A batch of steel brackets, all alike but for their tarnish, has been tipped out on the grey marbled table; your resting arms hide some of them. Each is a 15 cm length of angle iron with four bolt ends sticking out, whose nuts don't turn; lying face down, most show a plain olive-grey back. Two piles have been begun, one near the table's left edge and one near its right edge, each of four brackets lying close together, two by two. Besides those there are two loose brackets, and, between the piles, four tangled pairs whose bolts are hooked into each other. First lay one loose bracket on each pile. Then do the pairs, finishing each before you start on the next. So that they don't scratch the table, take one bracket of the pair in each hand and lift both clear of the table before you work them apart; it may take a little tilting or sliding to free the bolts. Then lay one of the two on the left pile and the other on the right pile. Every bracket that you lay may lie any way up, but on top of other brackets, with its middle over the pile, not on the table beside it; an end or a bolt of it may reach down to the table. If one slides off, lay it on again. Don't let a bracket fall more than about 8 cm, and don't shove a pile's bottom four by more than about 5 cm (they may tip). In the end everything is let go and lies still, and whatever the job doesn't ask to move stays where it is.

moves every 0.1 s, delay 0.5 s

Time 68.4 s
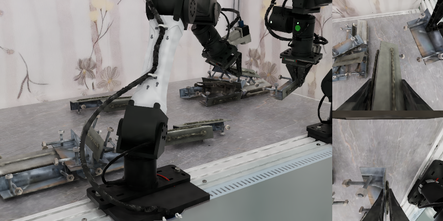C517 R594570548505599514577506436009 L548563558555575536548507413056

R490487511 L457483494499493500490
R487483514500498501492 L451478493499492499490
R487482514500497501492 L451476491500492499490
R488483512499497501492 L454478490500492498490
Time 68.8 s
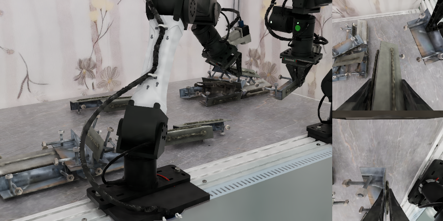C517 R594570548505599514576505435009 L548563558555575536548506413056

R489484511499496501492 L457482487499493498490
R492488508499497501492 L471488488498495499490
R493488508499496500492 L471489487498495499490
R492488509499496500492 L468489486498494499490
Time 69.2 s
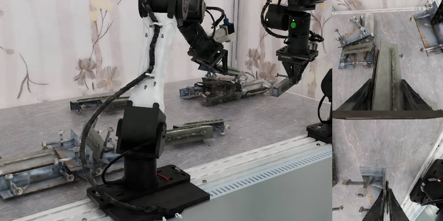C517 R591568551505599513576505435009 L536561559552576539555505417056

R489485512499496500492 L460488483498493498490
R491487510499497501492 L467488487499494499490
R491488510499497501492 L467488486499494499490
R491488510499496501492 L468490483498494498490
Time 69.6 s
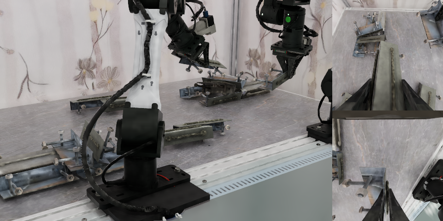C517 R588565554503599512577505436009 L523556558549576543562504422056

R489487512499496500492 L463491479497493498490
R491489510499496501492 L471493482498494498490
R491489510499496501492 L470492481498493498490
R491489510498496501492 L471492478498493498490
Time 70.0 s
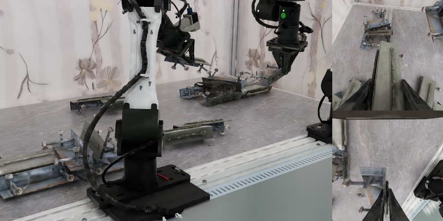C517 R585563557503599511578505437009 L511554556546576546568502427056

R489488512498496501492 L466492475498492497490
R491489510499496501492 L472493480498494498490
R491490509499496501492 L472493479498493498490
R491490510499496501492 L473495477498493497490
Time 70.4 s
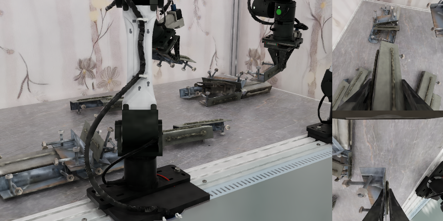C517 R583561560502599510579505439009 L500551553543576549574500433056

R488489513499496501492 L469495471497492496490
R491491510499496501492 L476496476498494497490
R491491510499496501492 L476496475498493497490
R491491510498496501492 L477497473498493497490
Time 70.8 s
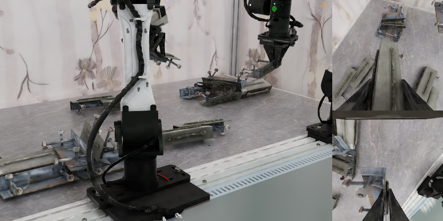C517 R580559563501600509580505440009 L489549549540576552580499440056

R488490514498496501492 L472498468497491496490
R491491511499496501492 L478498474498493497490
R491492510499496501492 L479498473498493496490
R491492510499496501492 L481500470498493495490
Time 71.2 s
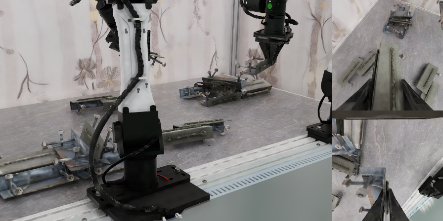C517 R577558566500600508581505442009 L478547543536575555585497448056

R488491513498496502492 L477500464497491494490
R490493511499496501492 L482500471497493496490
R491494510499496501492 L484500470498492496490
R490494510498496501492 L486502468498492495490
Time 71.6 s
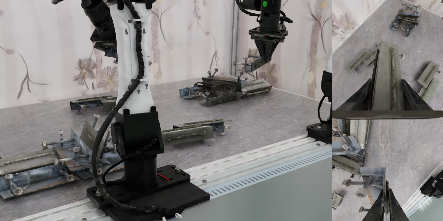C517 R574557569499600507582505443009 L469545537531575558590496457056

R488493513498495502492 L482503461498490494490
R490493511499496502492 L485502470498492495490
R491494510499496502492 L487503469498492494490
R490494511499496502492 L490505466498492493490
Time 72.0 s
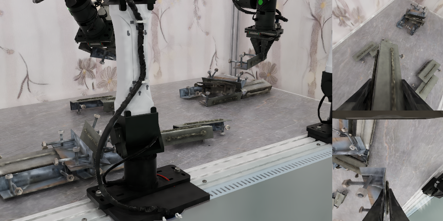C517 R571556572498600506583505444009 L460544529527575561594493466056

R488494514498496502492 L488507459498490492490
R491495511498496502492 L492505467498492494490
R491496510498496501492 L494505468499492494490
R491496510498495501492 L496507466499491493490
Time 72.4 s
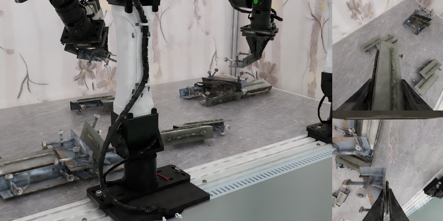C517 R568555576497600505584505446009 L452543521521574564597492478056

R488496513498495502492 L495509459499489491490
R487497515498495503492 L491509454500485491490
R487498515498495503492 L495509454500485491490
R488498514498495502492 L500510458501487490490
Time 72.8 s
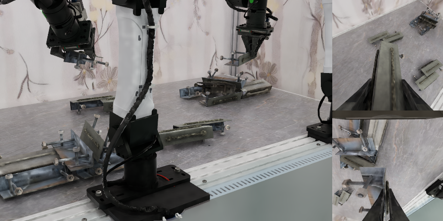C517 R565555579496600504585505447009 L445543511515574566599489489056

R487498514498495502492 L503512460501487490490
R487499515498495502492 L504514459502486489490
R489499513498495502492 L507514465502488490490
R489501514498495503492 L509515465503487490490
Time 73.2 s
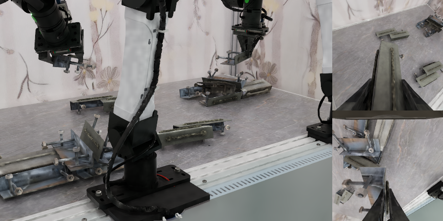C517 R562556583495600502586506449009 L439544499507573568599486505056

R488502514497495503492 L510516464504486489490
R489501512498495503492 L511515471504488490490
R488503513498495503492 L513517471504487489490
R487504514498494503492 L515520470506486489490
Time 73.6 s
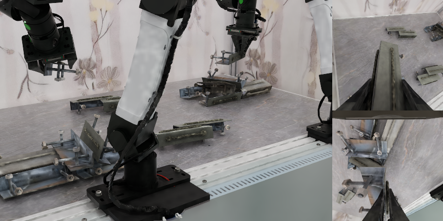C517 R558557589493600501587506451009 L436545485497572570596482523056

R489502512498495503492 L516518478506489490490
R489505514498495503492 L516521477506487490490
R489507514498495503492 L517523478508486491490
R487510516498495504492 L518531474509482490490
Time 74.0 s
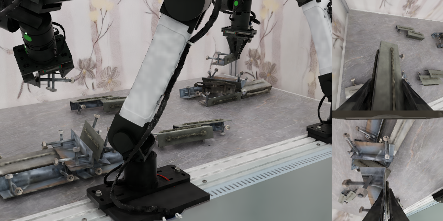C517 R554559593492600500588507453009 L434548473486571570589478540056

R487513515498495504492 L516536474509481491490
R490510510498495503492 L514528487508488493490
R492509507499496503492 L511527495508493494490
R494507506500496504492 L508526500508496496490
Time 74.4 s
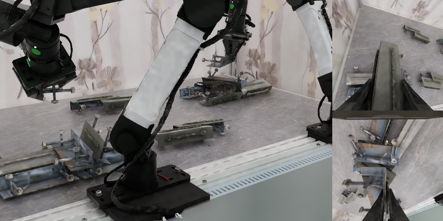C517 R551561597491600498589507456009 L436552463477569569580474553056

R495507505500497504492 L509529501508497496490
R496508503500497503492 L508525501507497496490
R498512500499497502492 L507520504506499497490
R499513499498497501492 L506517506506501498490
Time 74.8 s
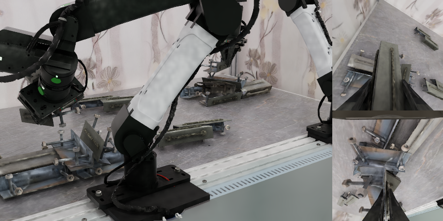C517 R549567601490599495590507458009 L438561453466568565565468569056

R498512499498498501492 L507517507506501497490
R498510500 L508516507507501496490
R498508500 L508512508507501496490
R499510499 L509512508507501496490
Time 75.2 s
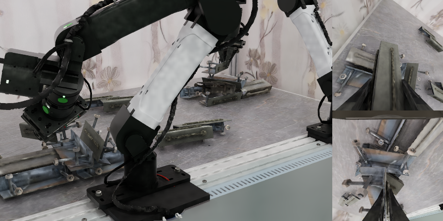C517 R548569603488599497591509459009 L439569451463567564561466571056

R499510499 L509512508506502496490
R499512498 L510513508506502495490
R499510498 L510512508506502495490
R499509499 L511511508506501495490
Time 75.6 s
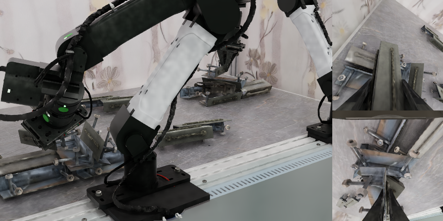C517 R547571603488599497591509459009 L439572451462567564561467572056

R499506499 L511510508506501495490
R499505498 L511508508507501494490
R499505498 L511507508507501494490
R499505498498498501492 L511507508507501494490
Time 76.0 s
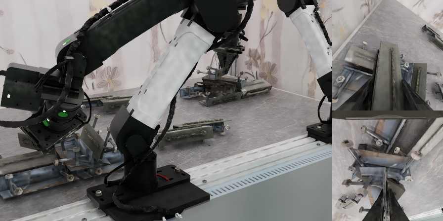C517 R548573603488599497591509459009 L438574451461566564562467571056

R499505498498498501492 L512506509506501495490
R500504498 L510505508505501495490
R500503498 L507503506504501496490
L506502504503501497490
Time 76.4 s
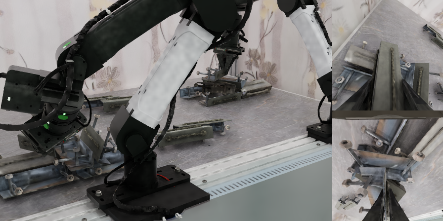C517 R547574603488599497591510459009 L438575451461566564562468571056

L505502502502500497490
L505502501
L504502500
hold
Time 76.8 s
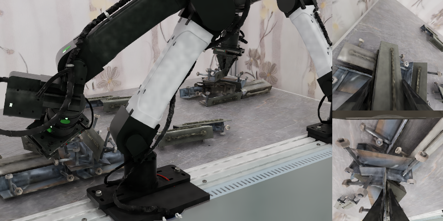C517 R547575602488599496591510460009 L439576452463565566562464570056

hold
hold
L498500499
hold
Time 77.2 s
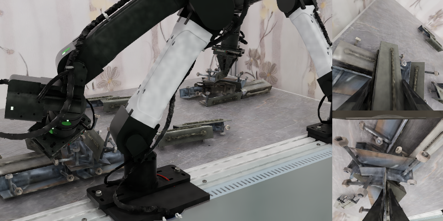C517 R547575602487599495591510461009 L441577453465564568561460569056

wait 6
R500500500500500500525 L500500499499500500529
R501500500500500500525 L500501499499500500529
R501497500500500499519 L502499496499500499525
R503493501 L505497493
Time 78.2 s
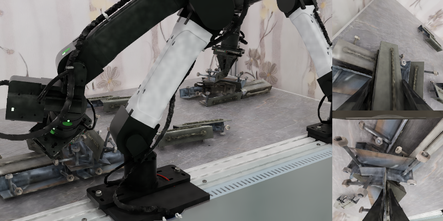C517 R547575602487599495591510461009 L441577453465564568561460569056

R504483501 L511489485499500497500
R505473502 L516481480499501497500
R507465502 L520470480500502496500
R509463500 L525463485501505495500
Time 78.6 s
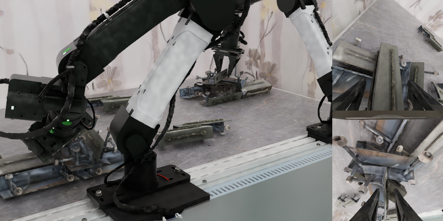C517 R547575602486599494591511461032 L440576453464564568561461569084

R510470497 L526465494502507494500
R509478495498499497500 L526471500503507494500
R508492493497499496500 L524485507504506492500
R507499494497499496500 L521494508504505492500
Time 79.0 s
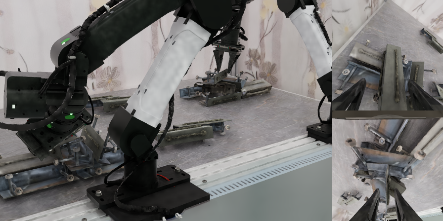C517 R547570603485599496591512460032 L440571446459564565559465573084

R505502496498499497500 L516500507503504493500
R503501498 L513501505502503493500
R503501499 L511501503502502494500
R503501499 L510501503502501494500
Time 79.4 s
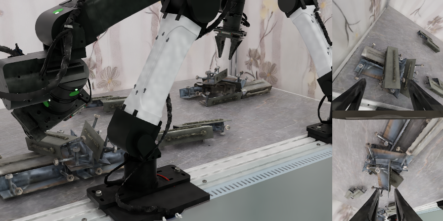C517 R548560604484599497591514460032 L442560441459564565561467572084

R502501500 L508501502501501495500
R502501501 L506501502500501496500
R501501502 L504502500499501497500
R501502502 L503502500
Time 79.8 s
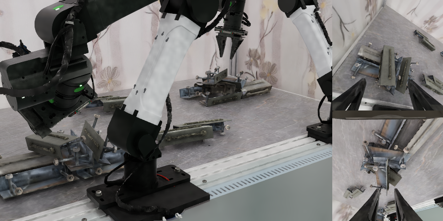C517 R548559603485599496591512460032 L444559442461564567562465570084

R501502501 L501502500
R501502501
hold
hold
